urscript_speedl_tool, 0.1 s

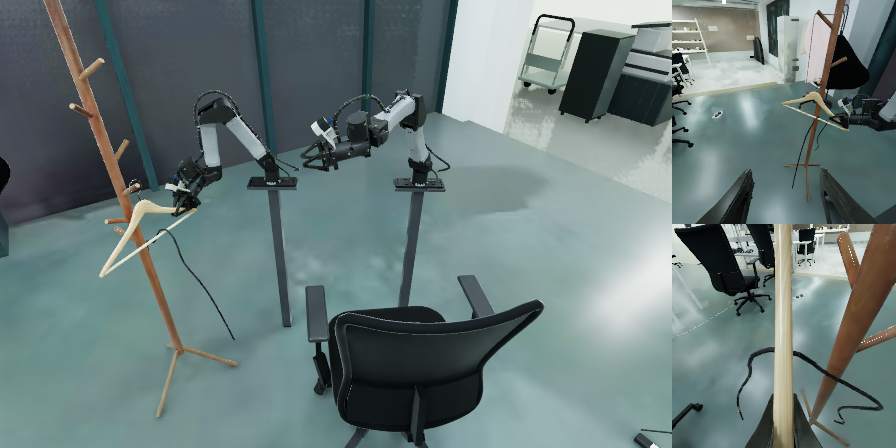R -609 876 1304, -35 33 -88, -91 10 40, 11. L -93 565 1128, -97 17 -18, -18 -1 98, 55. Camera 1779, 0 58 82, 100 0 0

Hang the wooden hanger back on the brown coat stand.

speedl(in_tool([-0.044, 0.090, 0.015, 0.00, 0.00, 0.00]), a=5) # right
rq_move(255) # right
speedl(in_tool([0.000, 0.000, 0.000, 0.00, 0.00, 0.00]), a=5) # left
rq_move(103) # left
